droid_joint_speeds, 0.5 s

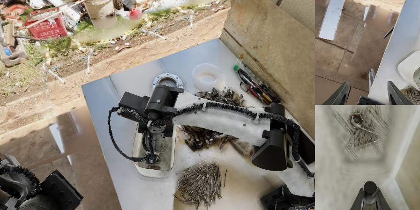R joints 46 135 130 -78 12 -102, 362 94 109, 23 -6 -97, 53 85 7, 17. L joints 34 76 97 -84 6 11, 237 372 309, 43 17 -89, 38 -93 0, 59. Camera 121 199 713, 46 -21 -86, -42 -91 0

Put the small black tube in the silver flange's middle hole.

[0.00, -0.12, 0.25, -0.11, 0.00, -0.02, 1.00, 0.00, 0.00, 0.00, 0.00, 0.00, 0.00, 0.36]
